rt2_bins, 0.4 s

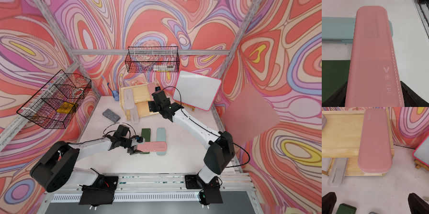R 421 -42 258, 77 22 -60, 25 -97 -2, 92. L 202 72 50, -2 -77 -64, -100 0 3, 69. Camera -50 -58 795, 63 -1 -77, -1 -100 0

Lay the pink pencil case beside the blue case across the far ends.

0 155 135 110 125 129 128 0 128 129 130 128 128 128 0
